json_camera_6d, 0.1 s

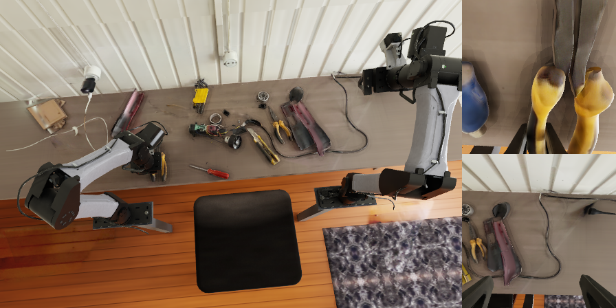R 425 -211 816, -4 -17 99, 99 -11 2, 92. L -290 58 1031, -2 35 94, 100 -9 5, 18. Camera 1011, -1 -32 -95
{"right": {"position": [0.425, -0.211, 0.816], "rotation": [-0.103, -0.980, -0.170, 0.994, -0.107, 0.019], "gripper": 0.092}, "left": {"position": [-0.290, 0.058, 1.031], "rotation": [-0.097, -0.932, 0.350, 0.995, -0.085, 0.048], "gripper": 0.018}}

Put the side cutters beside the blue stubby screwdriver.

{"right": {"position": [0.425, -0.211, 0.816], "rotation": [-0.103, -0.980, -0.170, 0.994, -0.108, 0.020], "gripper": 0.092}, "left": {"position": [-0.285, 0.055, 1.034], "rotation": [-0.088, -0.941, 0.326, 0.996, -0.084, 0.027], "gripper": 0.000}}
